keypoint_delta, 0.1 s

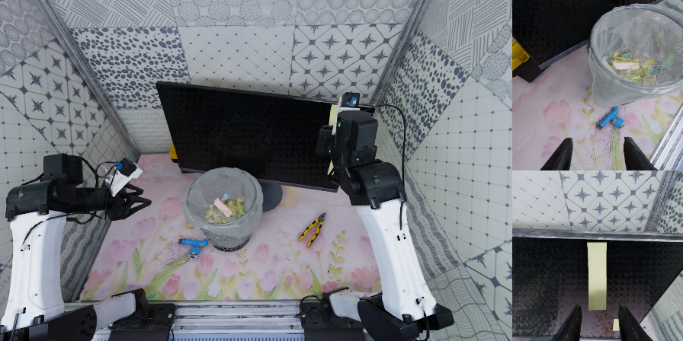R 200 402 462, 13 32 94, 99 0 -13, 34. L -332 544 350, 54 69 48, 67 -1 -74, 45. Camera 888, -1 77 63, 100 2 0

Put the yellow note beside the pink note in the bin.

R499506514497499502506499500 L500500500497499503503499497
